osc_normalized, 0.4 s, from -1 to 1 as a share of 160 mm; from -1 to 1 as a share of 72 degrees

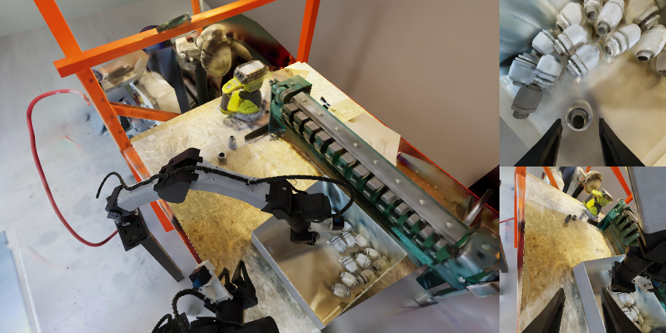R 198 -138 186, 51 78 -38, 78 -23 58, 46. L 461 -144 55, 38 -31 -87, -63 -77 0, 47. Camera 137 -301 875, 30 47 -83, 85 -52 1

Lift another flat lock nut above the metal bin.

[0.000, 0.000, 0.000, 0.000, 0.000, 0.000, 0.01, -0.028, 0.182, 0.266, 0.003, 0.007, 0.034, -0.25]
